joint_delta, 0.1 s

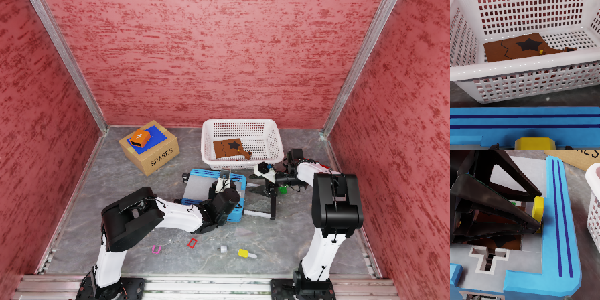R joints -1 107 64 -36 -66 -84, 344 -158 111, 10 90 -42, 99 -6 9, 48. L joints -59 117 61 28 -48 -21, 354 -56 104, 94 -13 -32, -15 -99 -2, 38. Camera -135 -45 882, 64 -1 -77, 1 -100 1

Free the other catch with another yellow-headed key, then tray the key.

R538314354649586601499 L484472473503484490501
